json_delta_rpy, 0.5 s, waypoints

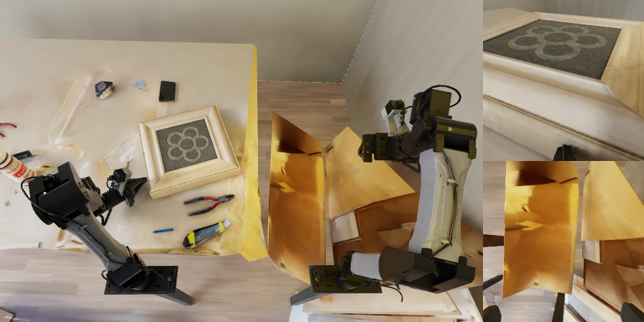R 275 -356 313, 44 2 -90, -2 -100 -3, 92. L 328 355 36, 67 -72 -20, -73 -68 0, 0. Camera -121 16 936, 51 -1 -86, -1 -100 1

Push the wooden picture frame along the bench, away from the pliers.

{"right": {"position": {"x": -0.1, "y": 0.1, "z": 0.1}}, "left": {"position": {"x": 0.5, "y": -3.1, "z": 0.6}}}
